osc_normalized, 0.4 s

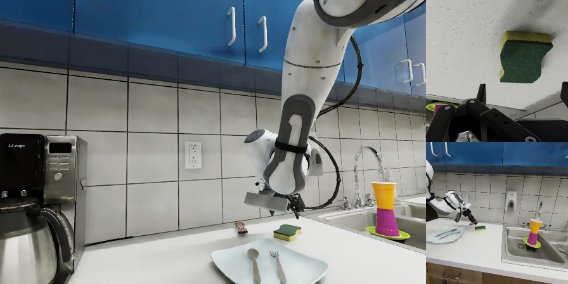R 648 -51 213, 31 -52 -79, 86 51 0, 87. Camera 14 457 417, 93 -35 8, -35 -94 -2

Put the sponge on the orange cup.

[0.008, 0.075, -0.008, -0.022, -0.011, -0.021, -1.00]
